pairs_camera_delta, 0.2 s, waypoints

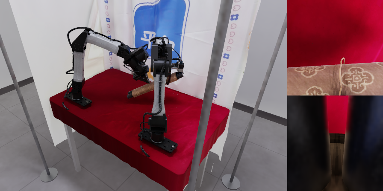R 144 -95 1294, 29 79 54, -8 59 -81, 64. L 28 -86 1328, 55 65 52, 83 -40 -38, 2. Camera 788, 0 -84 -54

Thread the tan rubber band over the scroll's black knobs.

R: position x=+0 y=+28 z=+29 rotation rx=+0.6 ry=-5.8 rz=+7.5 grip=-41 | L: position x=+24 y=+7 z=-1 rotation rx=-3.1 ry=+4.5 rz=-3.6 grip=-2
